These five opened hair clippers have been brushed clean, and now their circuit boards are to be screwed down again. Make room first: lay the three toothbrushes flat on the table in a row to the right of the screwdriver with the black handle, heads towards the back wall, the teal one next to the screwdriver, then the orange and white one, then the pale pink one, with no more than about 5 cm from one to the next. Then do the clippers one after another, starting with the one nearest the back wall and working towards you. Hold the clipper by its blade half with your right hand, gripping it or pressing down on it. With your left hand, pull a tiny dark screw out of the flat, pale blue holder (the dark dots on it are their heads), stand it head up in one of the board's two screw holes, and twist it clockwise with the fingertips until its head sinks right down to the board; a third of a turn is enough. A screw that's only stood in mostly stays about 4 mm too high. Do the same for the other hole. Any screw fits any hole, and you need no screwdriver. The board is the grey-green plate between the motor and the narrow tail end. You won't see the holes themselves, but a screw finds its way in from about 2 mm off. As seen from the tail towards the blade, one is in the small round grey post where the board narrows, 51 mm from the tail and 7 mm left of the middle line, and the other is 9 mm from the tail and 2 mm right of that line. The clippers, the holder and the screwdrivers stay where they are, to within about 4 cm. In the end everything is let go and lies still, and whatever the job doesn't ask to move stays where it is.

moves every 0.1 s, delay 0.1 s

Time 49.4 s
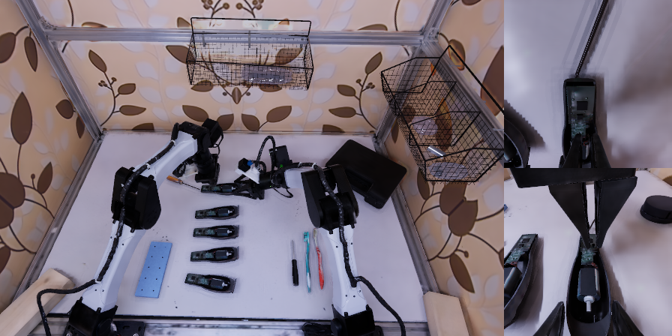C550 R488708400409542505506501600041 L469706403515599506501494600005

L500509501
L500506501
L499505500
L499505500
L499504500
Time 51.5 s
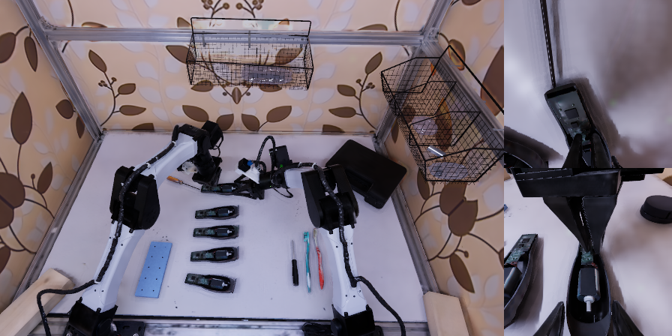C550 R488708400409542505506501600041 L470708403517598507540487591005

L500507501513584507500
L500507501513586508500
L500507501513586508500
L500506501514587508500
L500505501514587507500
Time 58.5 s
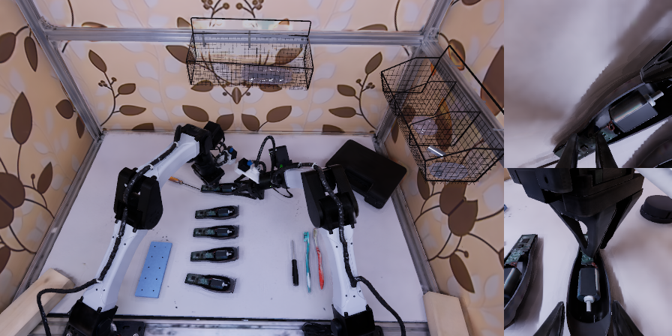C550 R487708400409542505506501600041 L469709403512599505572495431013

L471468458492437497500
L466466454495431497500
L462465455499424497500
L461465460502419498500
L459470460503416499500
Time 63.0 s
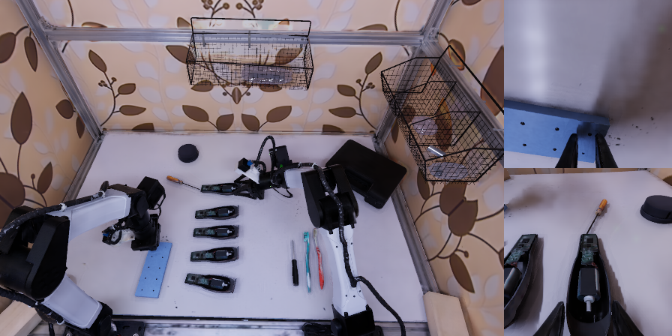C550 R487708400409542505506501600041 L429710346500600499484501599013

L501506502
L501506502
L501506502
L501505501
L501503501
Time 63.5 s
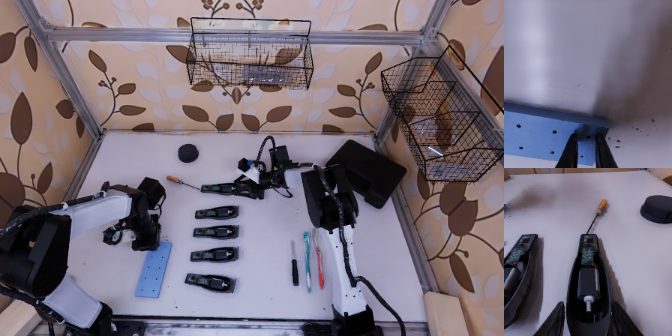C550 R487708400409542505506501600041 L429711347501600499484501599013

hold
hold
L500500501500501500495
L501500501500501500495
L500500500500501500495
L500500499499500501495
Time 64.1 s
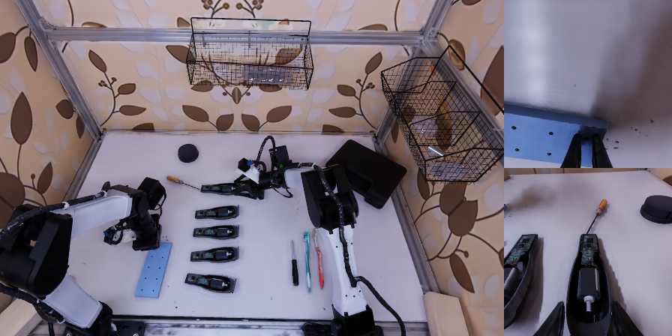C550 R487708400409542505506501600041 L430712347501600500484500599007

L500500499499500501495
L500500499499500501495
hold
L500500499499500501505
L500499499
L500498500
L500494500
L499491500
L501475502500501499500
L502460504501502498500
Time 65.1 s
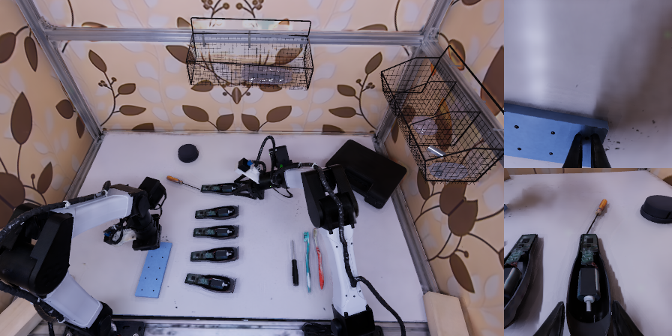C550 R487708400409542505506501600041 L430711347500600498484502599005

L514460525502503497500
L524468541502503496500
L532482554501504495500
L536494556499504496500
L538496556499505495500
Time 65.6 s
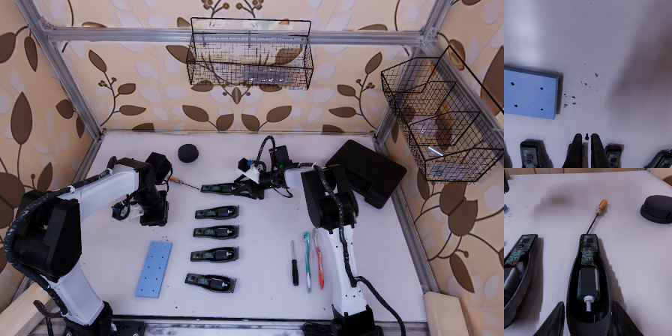C550 R487708400409542505506501600041 L436702363504600501486499599005

L539493558500505495500
L538492557500504495500
L538492556500504495500
L535494548499504496500
L532494541498505496500
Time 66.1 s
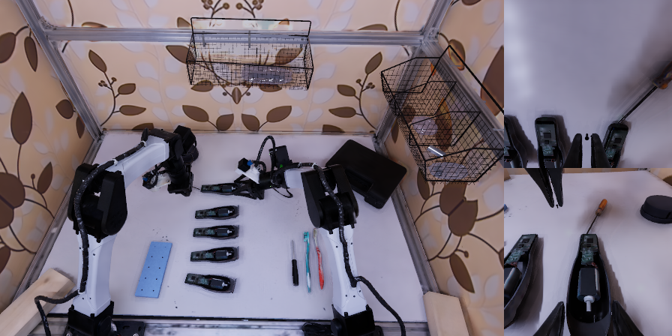C550 R487708400409542505506501600041 L451702392509599504490497599005

L523501523495504498500
L515508508493503500500
L507509493492502501500
L504506489494502501500
L503500491497502500500
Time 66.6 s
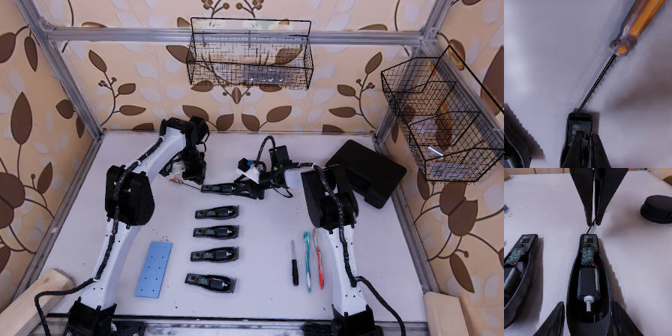C550 R487708400409542505506501600041 L458706403511599501493500600005

L504497495
L504497495
L504496496
L504495497
L505494499
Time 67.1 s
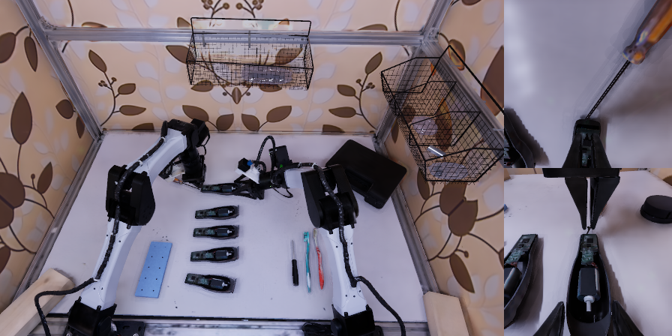C550 R487708400409542505506501600041 L457708402510599498493503600005

L505493499
L505493499
L504493499
L502494500
L500494501
L498493502
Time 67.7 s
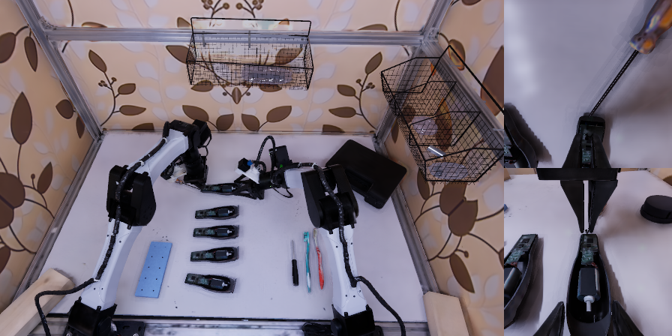C550 R487708400409542505506501600041 L459708401512599497495503600005

L498494502
L499495502
L499497501
hold
hold
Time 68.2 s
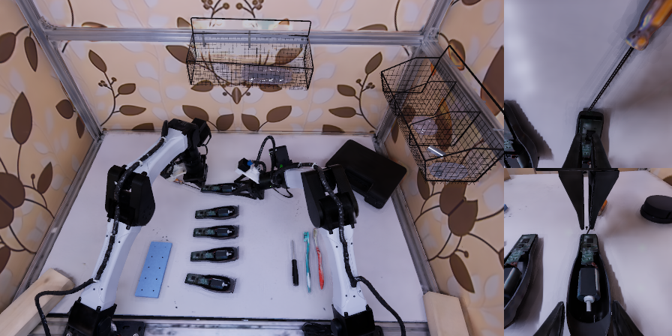C550 R487708400409542505506501600041 L459706401512599498495502600005

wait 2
L500502501
L500505500
L500507500
L501508500
L501506502
L500506501
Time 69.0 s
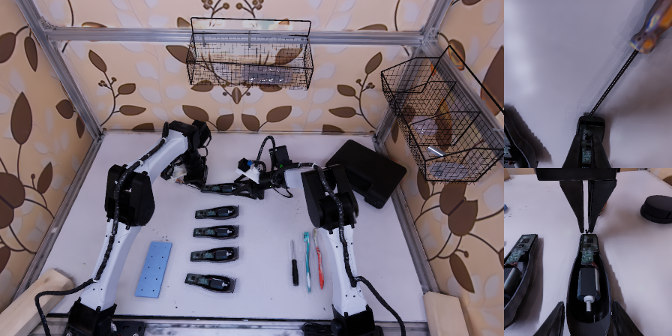C550 R487708400409542505506501600041 L459708401512599498495502600005

L499505500
L499504500
L498503499
L499503499
L498503499
L498503500
L498503500
L499503499
L499503499
L499503500
L498503500
L498503500
L499502500
L499503499
L499502499
L498502500
L498502500
L499502500
L499502499
L499502500
L499502500
L500502499
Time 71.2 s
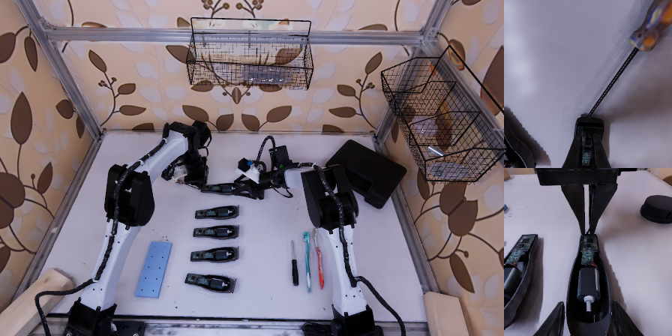C550 R487708400409542505506501600041 L459709401513599499495502600005

L500502499
L500502499
L500502499
L500502499502523500500
L500503500505547500500
L500504500507567500500
L500504500508577500500
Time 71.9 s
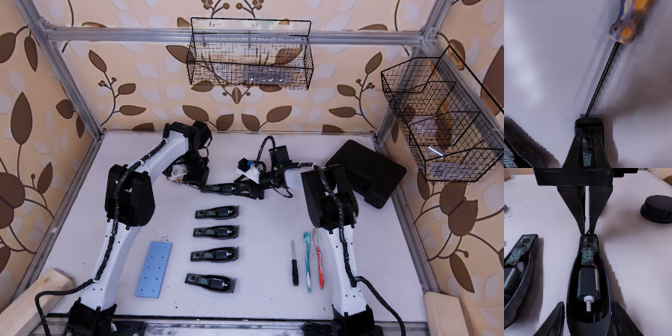C550 R487708400409542505506501600041 L460709401512599499518499598005

L500503500509582500500
L500504500510585500500
L501503500510586499500
L501503500510587499500
L501503500510587499500
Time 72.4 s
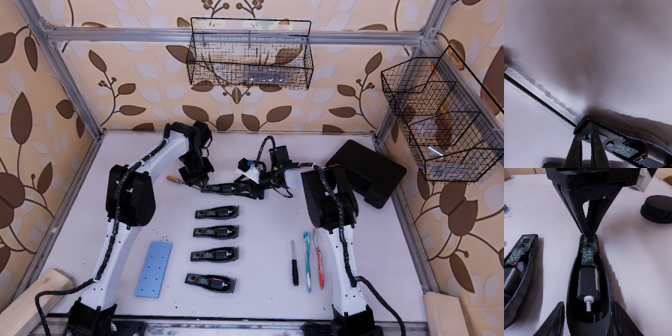C550 R487708400409542505506501600041 L460710401512599498591490540005

L501503500510588499500
L501503500510588499500
L501502500510588499500
L501501500508564499500
L501501501505540499500
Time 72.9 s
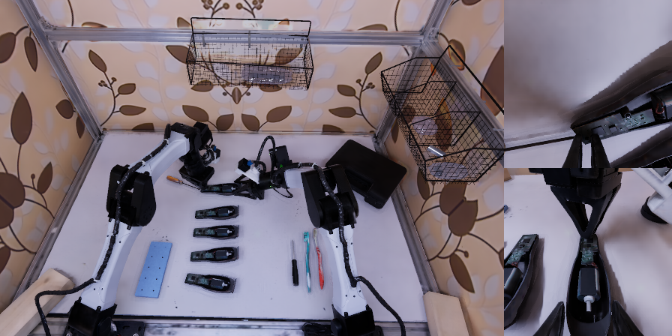C550 R487708400409542505506501600041 L460710401511599498582490443005

L501500501503521499500
L501500501501511499500
L501500501501506499500
R500500500500500500519 L501499501500502499514
R500500500500500500519 L501499501500499499508
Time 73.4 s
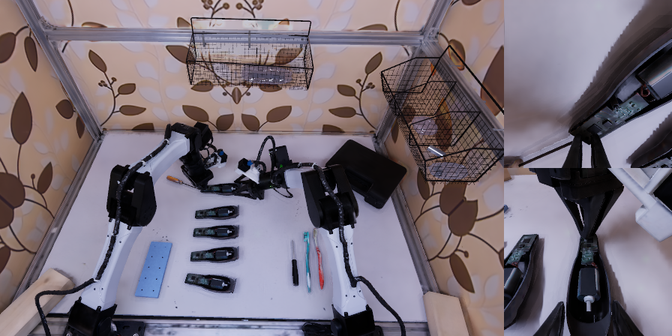C550 R487708400409542505506501600044 L460710401510599498565492424007

R500499501501500500513 L501496501500493498500
L502494502500489498500
L501484502499478498500
L500474502498469499500
L495471491497459499500
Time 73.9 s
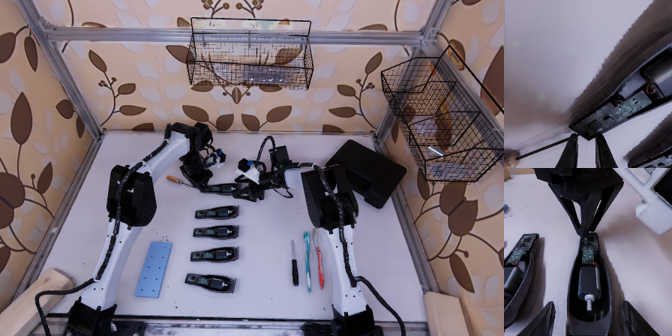C550 R488708400410542504506502600059 L459709400508600497571492430013

L490474478496452500500
R500496501 L483482458495445501500
R501494501 L484476457501440501500
R506484500 L485472455506434501500
R511473500 L487475456509430501500
